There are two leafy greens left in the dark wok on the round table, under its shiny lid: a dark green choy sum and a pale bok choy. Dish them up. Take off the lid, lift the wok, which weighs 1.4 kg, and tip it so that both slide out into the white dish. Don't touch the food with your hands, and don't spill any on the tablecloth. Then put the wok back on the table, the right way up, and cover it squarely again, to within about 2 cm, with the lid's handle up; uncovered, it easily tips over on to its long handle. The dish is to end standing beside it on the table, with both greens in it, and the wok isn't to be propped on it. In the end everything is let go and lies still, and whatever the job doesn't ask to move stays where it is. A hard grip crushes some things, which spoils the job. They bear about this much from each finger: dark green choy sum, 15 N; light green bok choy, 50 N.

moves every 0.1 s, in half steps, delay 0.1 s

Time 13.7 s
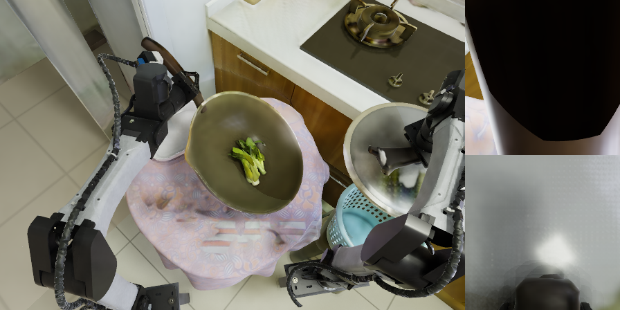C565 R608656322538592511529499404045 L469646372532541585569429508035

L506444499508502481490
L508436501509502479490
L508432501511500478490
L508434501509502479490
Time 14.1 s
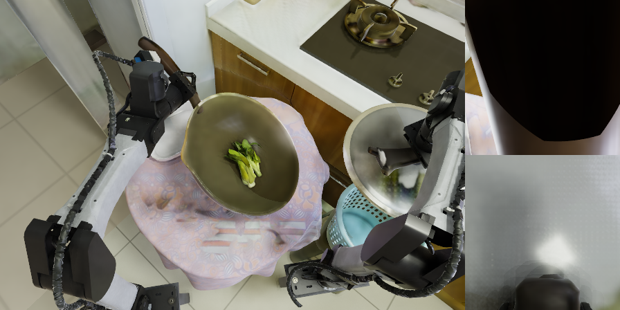C565 R608656322538592510529499404045 L467645372531543585571430510035

L512442500509502477490
L514452502507502477490
L516460502507502477490
L518464502507502477490
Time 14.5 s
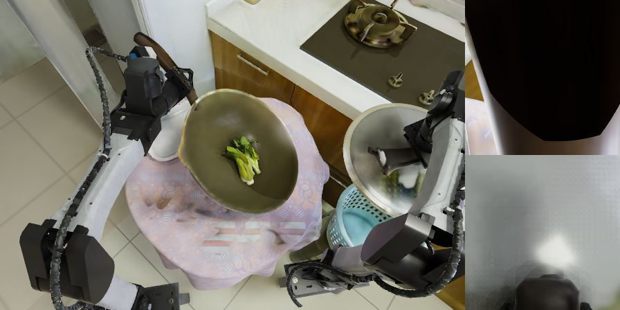C565 R608656322538592510529499404045 L466642371530542585571430509035

L519464504507502477490
L519462504507502477490
L519462504507502477490
L517464504507500479490
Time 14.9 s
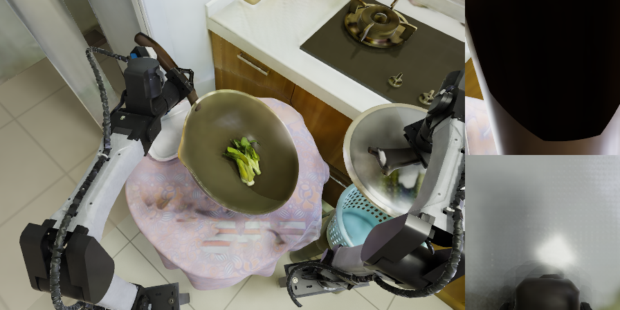C565 R608656322538592510529499404045 L466642371532542585570429509035

L513466504508498481490
L507470505506498485490
L504480503505498489490
L502488502503498494490
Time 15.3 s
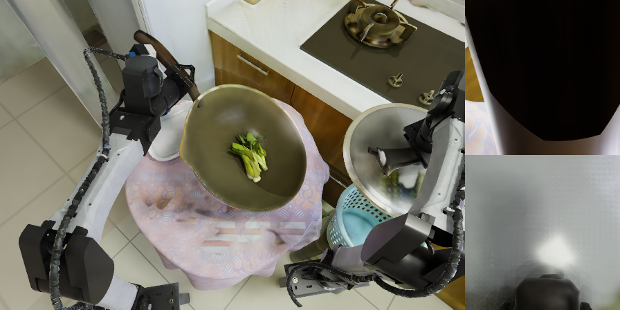C565 R608656322538592510529499404045 L468638372535538586565425507035

hold
L500504502
L498506502
L498506502
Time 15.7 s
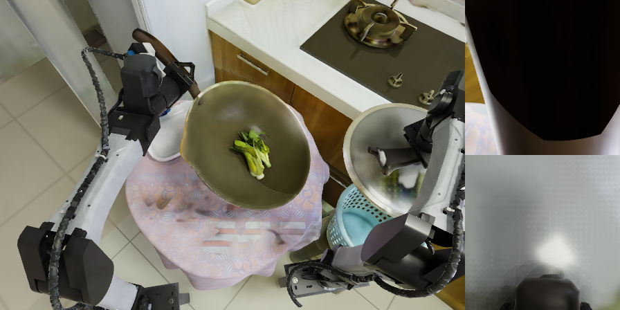C565 R608656322538592510529499404045 L468637372535536586563423506035

L496506502
L496506502
L498506502
L498504502
L498504502
L497504504
L475494497500494504490
L453484492501490506490
L429474483501486508490
L406464477501482510490
L406468476500482512490
L408476475498482514490
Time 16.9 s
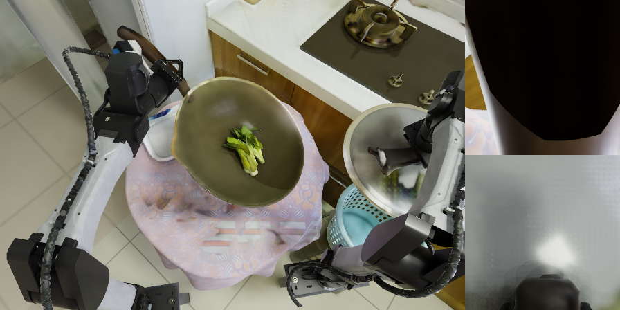C565 R608656322538592510529499404045 L460631370530534589563423508035

L414486476496482515490
L418494476492484515490
L412496477492482515490
L406492476494480517490
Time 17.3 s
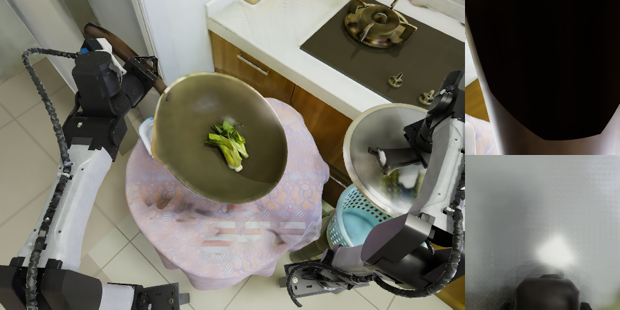C565 R608656322538592510529499404045 L447626366521534592565425513035

L402486474496480517490
L427488481496486515490
L427490481496486515490
L427494481494484515490
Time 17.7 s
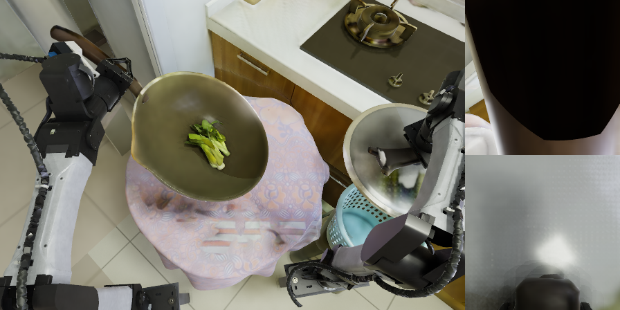C565 R608656322538592510529499404045 L434623363511535593566427520035

L415492478494482515490
L429492481496486515490
L423486479496484517490
L421482480496484519490
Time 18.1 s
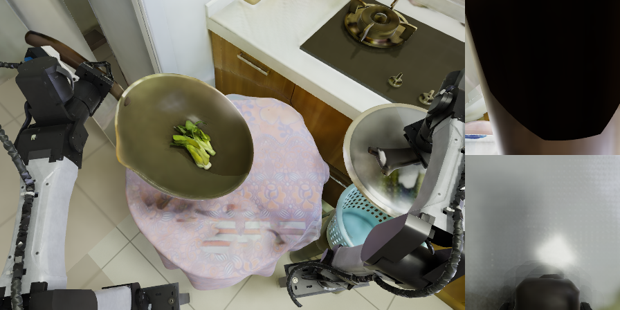C565 R608656322538592510529499404045 L421622359501536593566430527035

L412484477494482517490
L429486483496486517490
L425484481496486517490
L423482479494486519490
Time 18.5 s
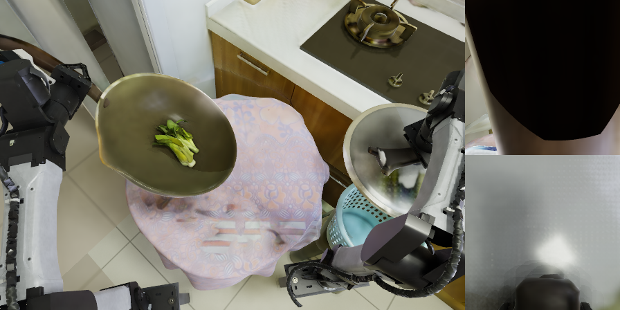C565 R608656322538592510529499404045 L411621356492537593566432532035

L412482477494482519490
L431484482494488517490
L427486483492486517490
L425488483490486517490
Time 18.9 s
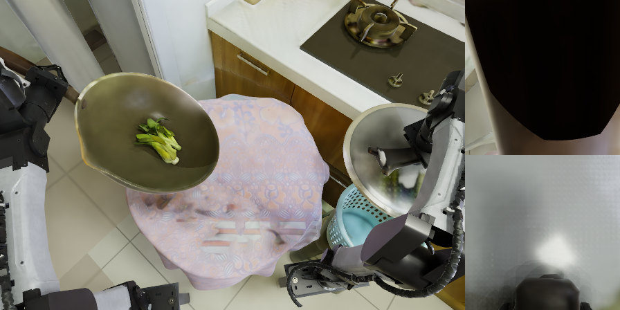C565 R607656322538592511529499404045 L399618353482536592565435539035

L413492481490482517490
L428500489490486515490
L420512492486484518490
L416520492484484518490
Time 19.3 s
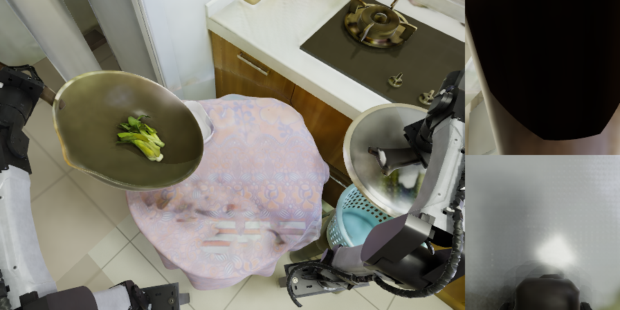C565 R607656322538592511529499404045 L389614349474534590564437543035

L406524494484482516490
L395538495482478518490
L397548501480478519490
L408552506480482517490
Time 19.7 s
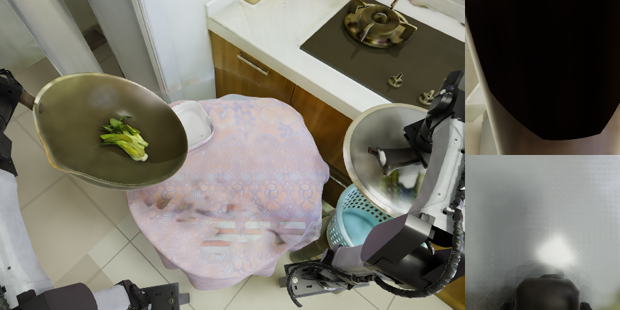C565 R607656322538592511529499404045 L379613345464534587562439549035

L427548511484486516490
L435542512486488516490
L441540513488490516490
L441542513488492514490
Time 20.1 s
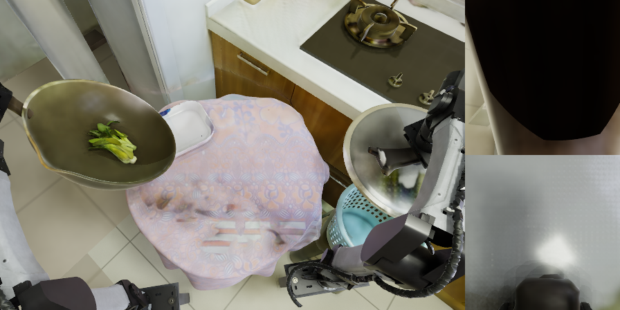C565 R607656322538592511529499404045 L372616343458536583560442555035

L441550513486490514490
L441556515483490512490
L445558515481492512490
L445560515481492512490
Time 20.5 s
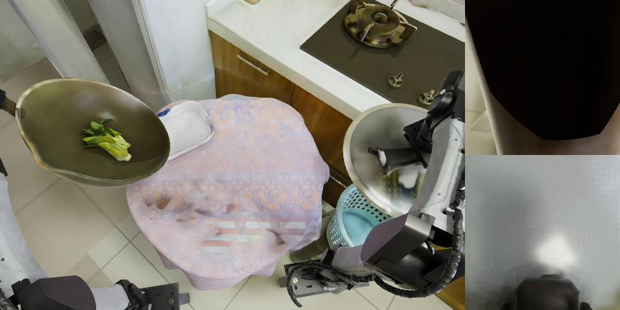C565 R607656322538592511529499404045 L368616342455535582559443557035

L445558513481492512490
L449554514483492512490
L455550514483494512490
L460548515485494512490
